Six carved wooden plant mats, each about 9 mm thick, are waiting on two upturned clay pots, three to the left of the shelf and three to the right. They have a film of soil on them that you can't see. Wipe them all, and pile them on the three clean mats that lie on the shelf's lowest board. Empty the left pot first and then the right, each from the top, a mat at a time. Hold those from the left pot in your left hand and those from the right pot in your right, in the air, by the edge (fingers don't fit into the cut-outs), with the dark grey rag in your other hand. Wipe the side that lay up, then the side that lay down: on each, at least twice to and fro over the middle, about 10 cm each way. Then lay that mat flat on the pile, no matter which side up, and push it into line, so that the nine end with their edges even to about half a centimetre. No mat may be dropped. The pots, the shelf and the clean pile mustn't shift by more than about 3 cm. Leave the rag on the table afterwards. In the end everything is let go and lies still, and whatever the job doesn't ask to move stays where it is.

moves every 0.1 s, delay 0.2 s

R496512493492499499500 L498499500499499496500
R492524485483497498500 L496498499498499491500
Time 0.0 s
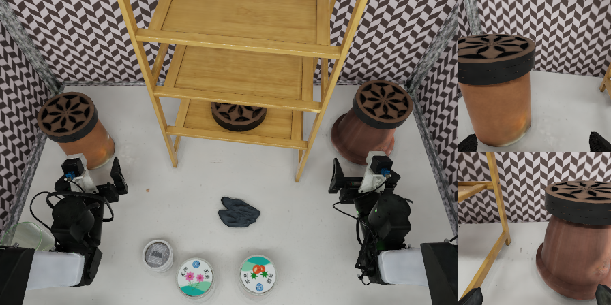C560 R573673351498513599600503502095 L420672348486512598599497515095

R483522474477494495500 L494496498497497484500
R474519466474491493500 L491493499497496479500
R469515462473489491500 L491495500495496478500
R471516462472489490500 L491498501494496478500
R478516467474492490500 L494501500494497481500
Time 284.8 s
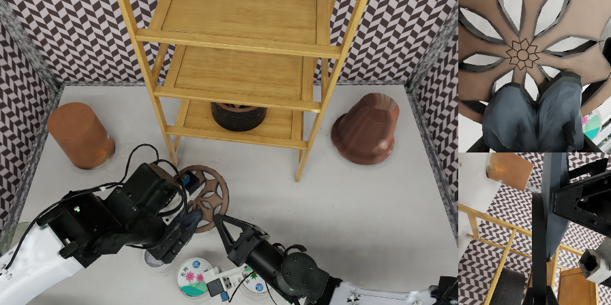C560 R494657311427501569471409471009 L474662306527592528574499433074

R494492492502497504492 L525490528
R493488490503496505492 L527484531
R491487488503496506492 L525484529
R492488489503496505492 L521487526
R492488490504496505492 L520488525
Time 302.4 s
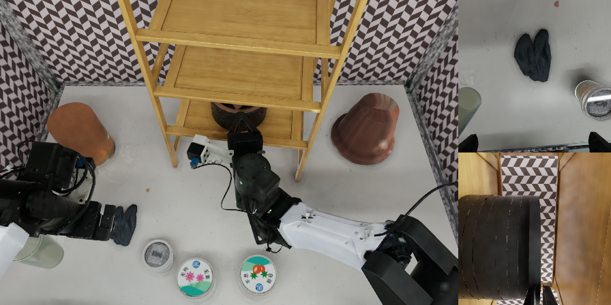C560 R505643361491500600498400500008 L429665308502598519600500490094

R500505506
R499505505
R499504503
R499504502
R500505501
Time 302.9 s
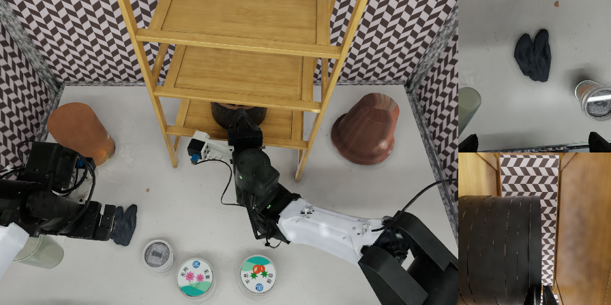C560 R505643364491500600498400500008 L429665308502598519600500490094

R500505501
R500505501
R500504501
R500504500
R500504500
R500504500
R500504500
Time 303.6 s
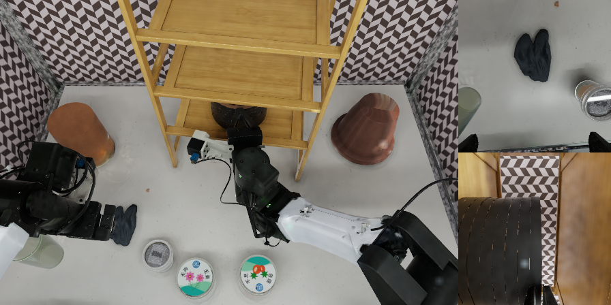C560 R505643364491500600499400500008 L429665308502598519600500490094

R500504500
R500504500
R500504500
R500504500
R500504500
R500503500
R501502492500500499540
R502500484500500499540
R505499473498500497525
R508499465496500495500
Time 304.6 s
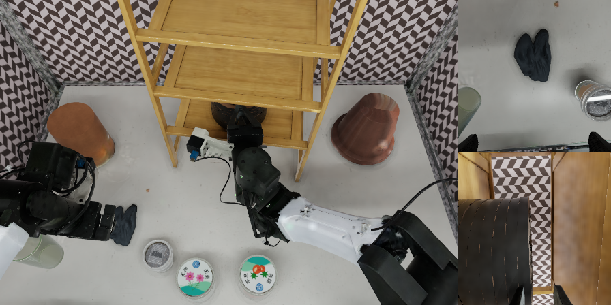C560 R505639364491496599503400497047 L429665308502598519600500490094

R510473463
R513454467505501504500
R512461478505502505500
R510478487504503503500
R507490492502502501500
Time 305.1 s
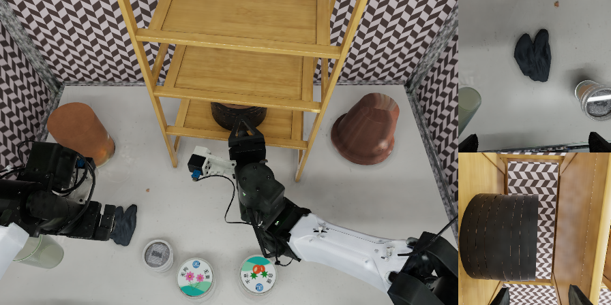C560 R507638353488502599498400502050 L429665308502598519600500490094

R506491493
R504489493503501502500
R504488493503501502500
R504486494504501503500
R504485496504501503500
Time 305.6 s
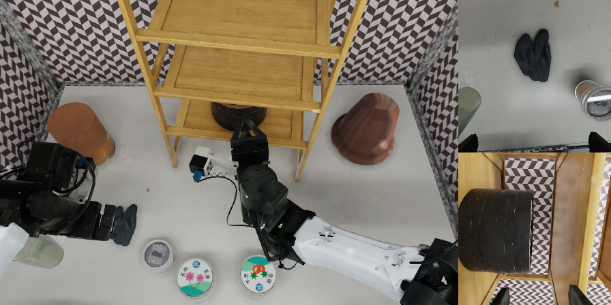C560 R507640352490504599496400504050 L429665308502598519600500490094

R503488498503501503500
R501493499
R499498500
hold
hold
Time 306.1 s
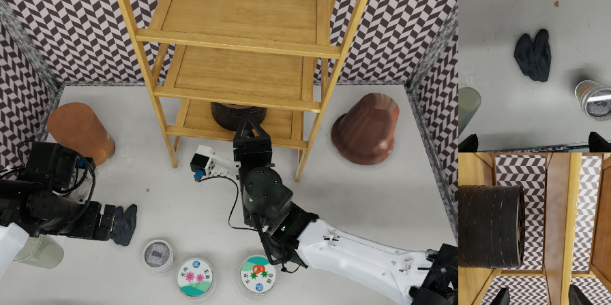C560 R508636351491501600498400500050 L429665308502598519600500490094

hold
hold
hold
hold
hold
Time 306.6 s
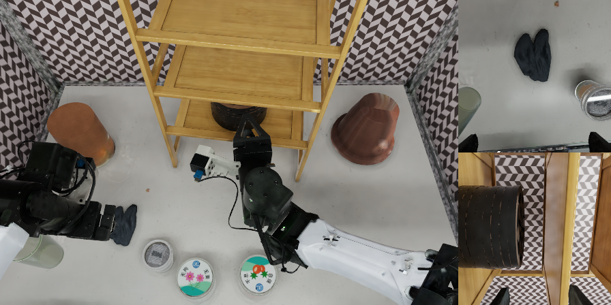C560 R508636351491500600498400500050 L429665308502598519600500490094

hold
hold
hold
hold
hold
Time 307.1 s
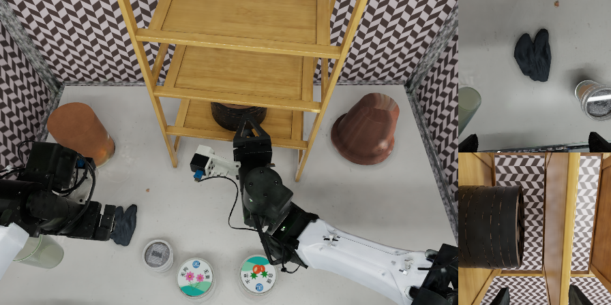C560 R508636351491500600498400500050 L429665308502598519600500490094

hold
hold
hold
hold
hold
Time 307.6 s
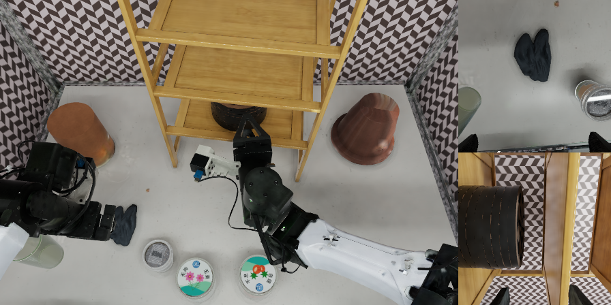C560 R508636351491500600498400500050 L429665308502598519600500490094

done
